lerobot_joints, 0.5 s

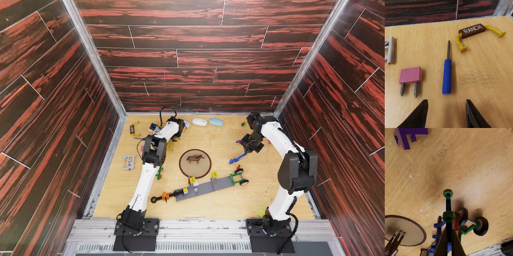R joints 8 106 90 -74 -5 52, 340 -247 137, -1 8 -100, -70 -71 -5, 7. L joints -18 155 131 -79 -57 -105, 490 294 41, 15 84 -53, 98 -18 0, 45. Camera -114 51 911, 62 0 -78, 0 -100 0
{"right_j1.pos": 7.8, "right_j2.pos": 106.1, "right_j3.pos": 90.1, "right_j4.pos": -73.8, "right_j5.pos": -4.6, "right_j6.pos": 51.7, "right_grip.pos": 8, "left_j1.pos": -18.1, "left_j2.pos": 154.6, "left_j3.pos": 131.4, "left_j4.pos": -78.9, "left_j5.pos": -57.2, "left_j6.pos": -105.0, "left_grip.pos": 47}

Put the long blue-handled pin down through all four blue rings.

{"right_j1.pos": 7.8, "right_j2.pos": 106.1, "right_j3.pos": 90.1, "right_j4.pos": -73.8, "right_j5.pos": -4.6, "right_j6.pos": 51.7, "right_grip.pos": 0, "left_j1.pos": -16.6, "left_j2.pos": 151.2, "left_j3.pos": 123.7, "left_j4.pos": -69.9, "left_j5.pos": -56.6, "left_j6.pos": -100.0, "left_grip.pos": 48}
